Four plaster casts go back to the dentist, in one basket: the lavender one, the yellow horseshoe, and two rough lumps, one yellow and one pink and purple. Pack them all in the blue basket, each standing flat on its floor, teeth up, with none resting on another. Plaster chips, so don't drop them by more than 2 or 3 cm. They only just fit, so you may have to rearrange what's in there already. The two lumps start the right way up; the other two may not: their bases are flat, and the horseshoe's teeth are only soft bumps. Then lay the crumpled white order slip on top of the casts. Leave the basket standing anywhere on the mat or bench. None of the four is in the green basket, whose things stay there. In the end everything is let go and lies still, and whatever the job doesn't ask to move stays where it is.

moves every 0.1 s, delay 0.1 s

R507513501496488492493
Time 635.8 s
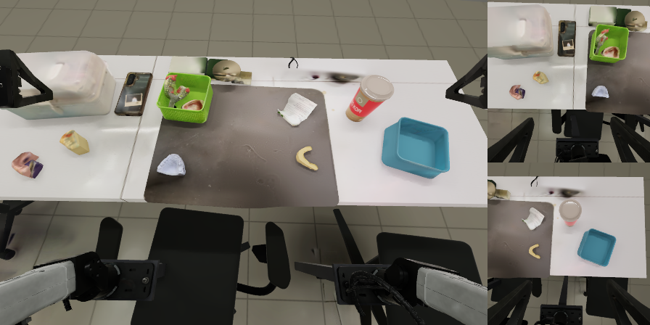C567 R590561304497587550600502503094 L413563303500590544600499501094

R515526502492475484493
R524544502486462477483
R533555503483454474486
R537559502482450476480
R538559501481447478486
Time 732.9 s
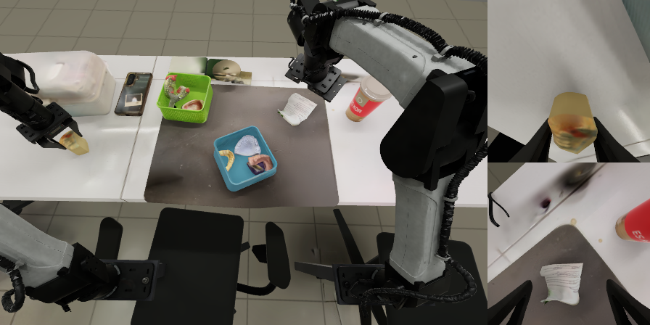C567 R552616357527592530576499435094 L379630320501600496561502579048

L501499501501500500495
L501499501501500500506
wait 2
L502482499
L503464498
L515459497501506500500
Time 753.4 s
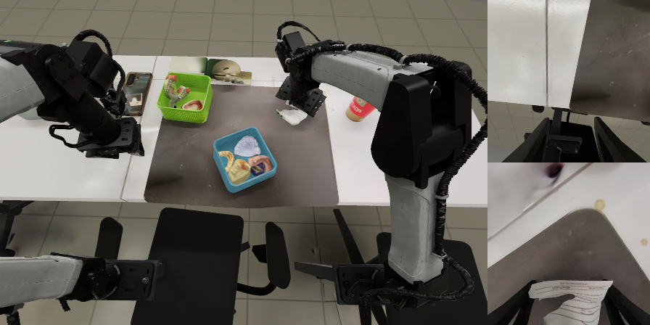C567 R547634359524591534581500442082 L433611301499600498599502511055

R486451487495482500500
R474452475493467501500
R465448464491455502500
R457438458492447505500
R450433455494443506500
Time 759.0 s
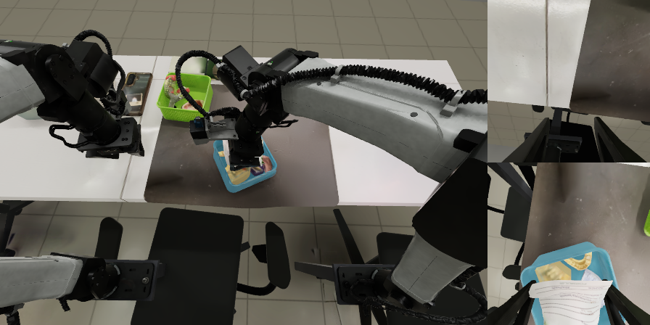C567 R493615304461591490486504599082 L433611301499600498599502511055

R502511502
R502510503498500499500
R502509503
R502510503
R502509502499500499500
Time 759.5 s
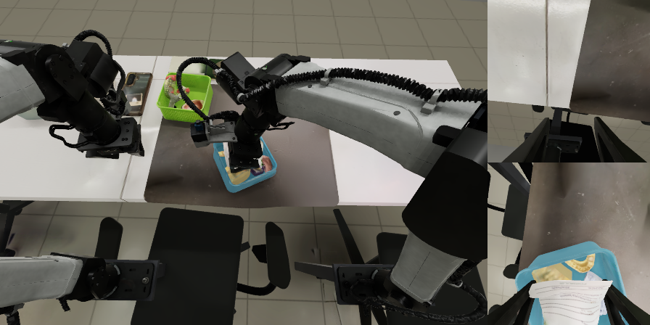C567 R493619304463592488486507599082 L433611301499600498599502511055

R501508502
R501510502499500500500
R501511502498500499500
R501511502
R501511502
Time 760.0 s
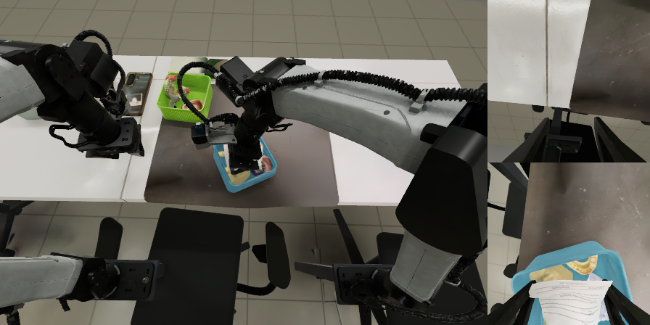C567 R494621304464592487486509599082 L433611301499600498599502511055

R501510503499500500500
R501509503
R501509503
R501508503
R501507503
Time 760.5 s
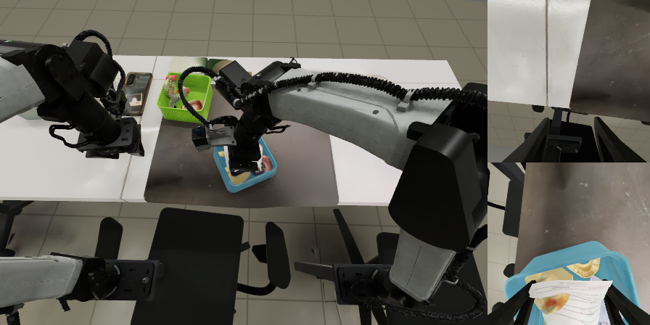C567 R494623304465593486486510599082 L433611301499600498599502511055

R501507503
R501507503
R501507503
R501507502
R501507502
R502507501
R502507500
R500500500500500500500
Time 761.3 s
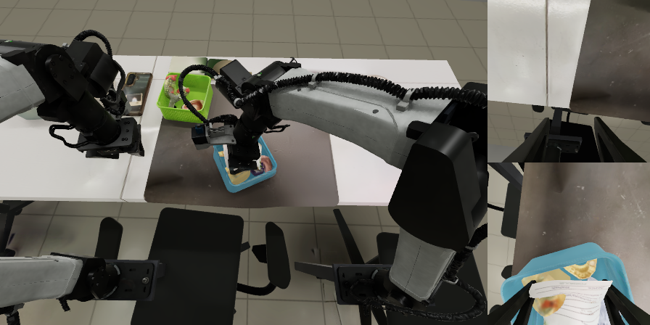C567 R493623305463592486486509599082 L433611301499600498599502511055

hold
hold
hold
R500500500500500500514
R500499500500500500511
R501499499500500499506
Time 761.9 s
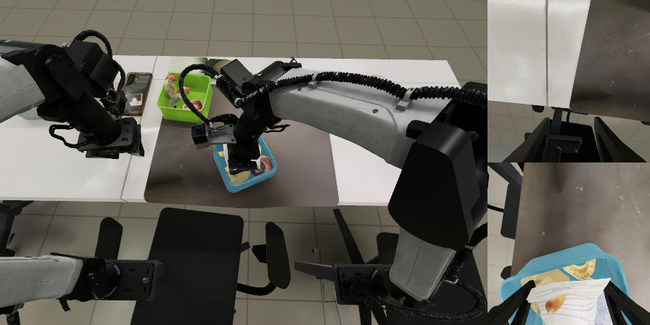C567 R492623305462592487486508599092 L433611301499600498599502511055

R502499497
R502499497
R501499497
R501499498
R501499499
R501499499
hold
hold
R502499500
R502499500
R502499500
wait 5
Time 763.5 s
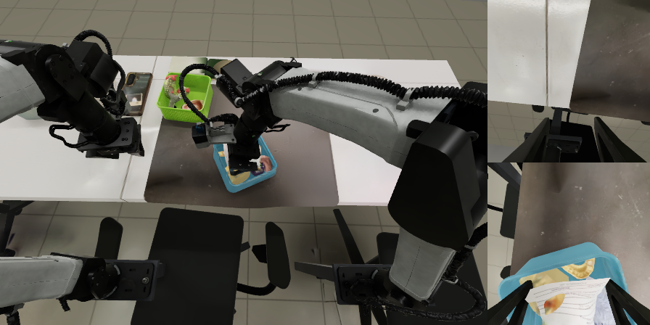C567 R493623305463592487486508599092 L433611301499600498599502511055

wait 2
R500486498501500502500
R501473496503500504500
R502463495504500505500
R503453494506500506500
R499437497508499509500
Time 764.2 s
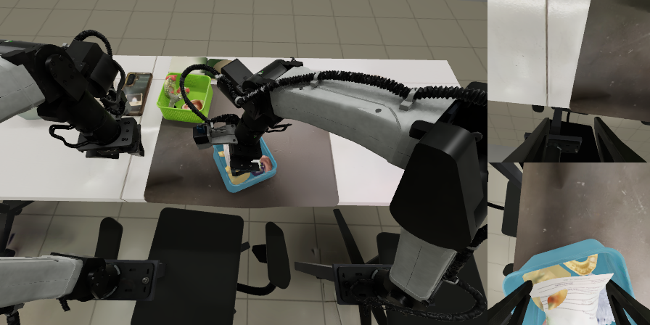C567 R495621304465593487487509599092 L433611301499600498599502511055

R495427501509499511500
R507437493509500511500
R521451483508500510500
R542469465505500507500
R552480460504501507500
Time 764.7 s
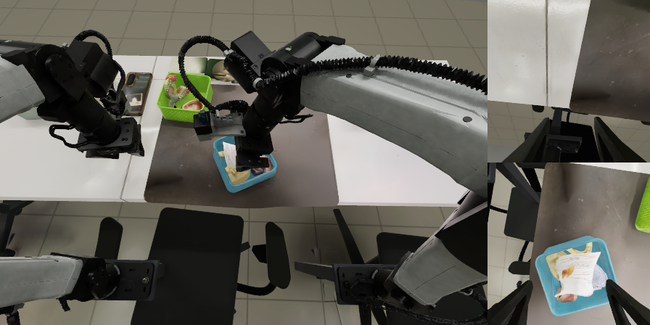C567 R499606300461592492487503599092 L433611301499600498599502511055

R557488459504501507500
R556489459505501507500
R551489461505500508500
R548491462505500508500
R535494473504500508500
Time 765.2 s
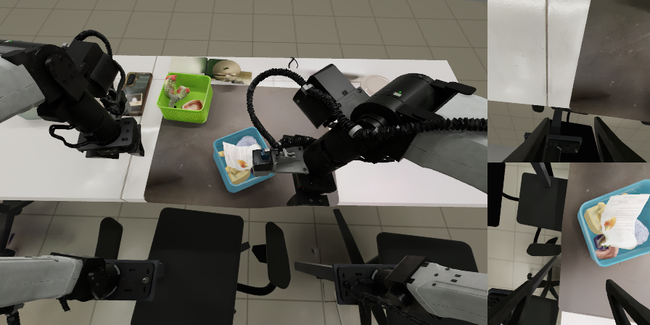C567 R528605280462592494492503600092 L433611301499600498599502511055

R523497480502500507500
R507496489501499507500
R499496492501498507500
R496494493501498507500
R495493494501498507500
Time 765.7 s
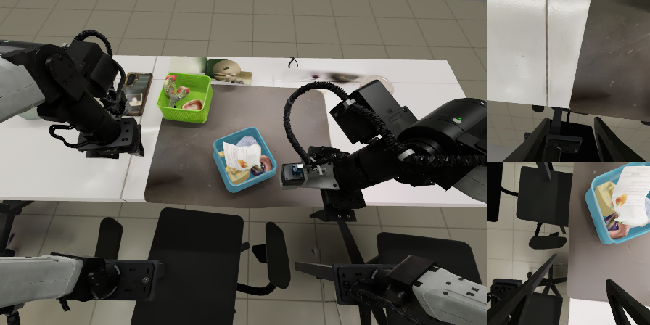C567 R535606277462592496493502600092 L433611301499600498599502511055

R495493494501498507500
R495493494501498507500
R495494495501499506500
R496496498501499505500
R497498500500500503500
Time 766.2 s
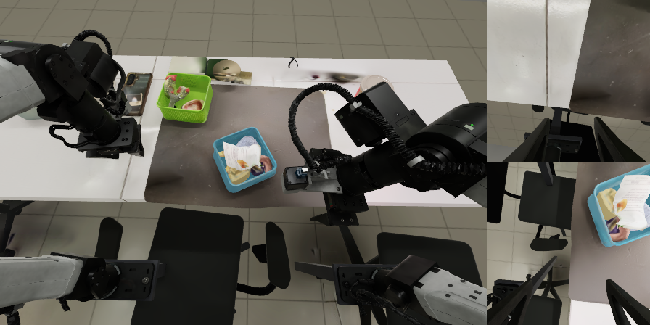C567 R534604275458591496492501600092 L433611301499600498599502511055

R497500502
R498500503
R499500502
R499500502
R499500502
R499500503
R499500503
R499500502
R499500502
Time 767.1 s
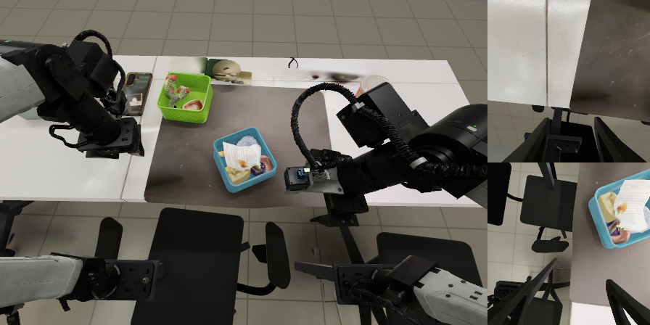C567 R534604275457590495492501600092 L433611301499600498599502511055

hold
hold
hold
hold
hold
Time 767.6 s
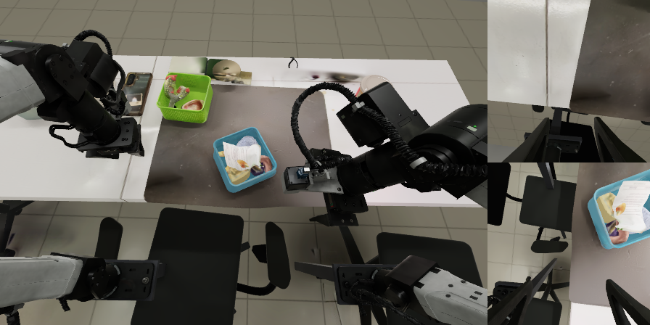C567 R534604275457590495492501600092 L433611301499600498599502511055

hold
hold
hold
hold
hold
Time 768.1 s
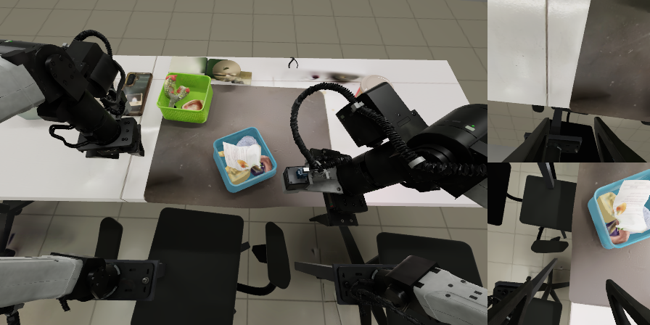C567 R534604275457590495492501600092 L433611301499600498599502511055

hold
hold
hold
hold
hold
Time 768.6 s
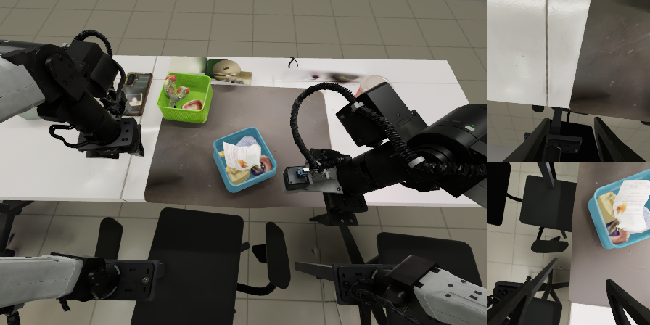C567 R534604275457590495492501600092 L433611301499600498599502511055

done
